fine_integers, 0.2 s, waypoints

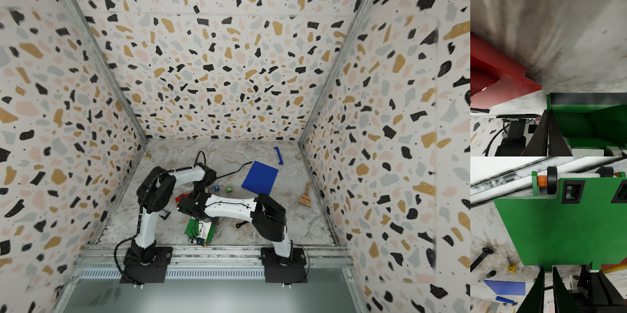R 145 36 70, 19 -5 -98, 23 97 -1, 12. L 201 113 25, -47 12 -87, -25 -97 0, 4. Camera -133 -52 872, 64 -3 -76, 0 -100 4
14528,3642,6976,3417,29217,-447,1183,20127,11345,2461,-29545,3673,7732,362

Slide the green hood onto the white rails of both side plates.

15284,3620,6996,3602,28970,-557,0,20226,11500,2456,-29515,3819,7790,0
